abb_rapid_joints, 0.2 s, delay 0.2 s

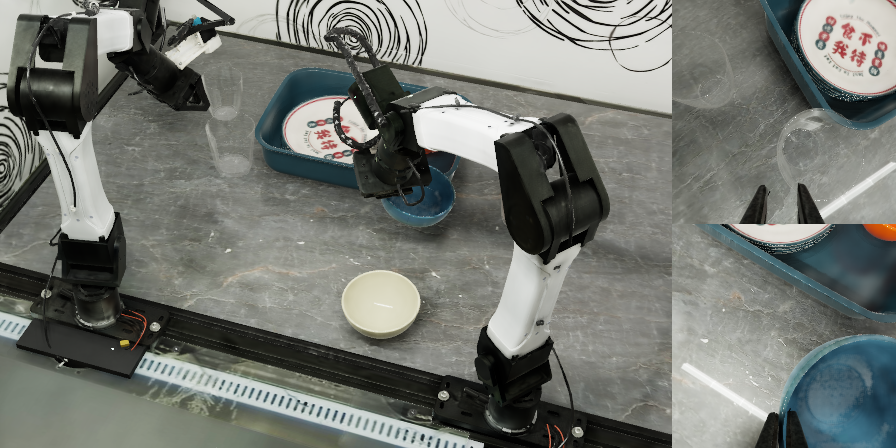R joints 49 86 63 -42 9 16, 249 -52 143, 40 22 -89, 51 -86 2, 5. L joints 12 89 60 -35 28 31, 367 300 136, 48 -36 -80, -47 -87 11, 20. Camera -765 -302 1089, 68 22 -70, 31 -95 0
T_ROB_R: MoveAbsJ [49.2,85.8,63.0,-41.7,8.7,16.4], vmax, fine, tool0;
T_ROB_R: g_MoveTo 4.9;
T_ROB_L: MoveAbsJ [11.6,88.8,60.4,-34.9,27.6,31.2], vmax, fine, tool0;
T_ROB_L: g_MoveTo 19.9;

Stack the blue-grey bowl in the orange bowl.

T_ROB_R: MoveAbsJ [42.6,95.3,75.5,-40.0,6.5,9.7], vmax, fine, tool0;
T_ROB_R: g_MoveTo 0.0;
T_ROB_L: g_MoveTo 20.6;
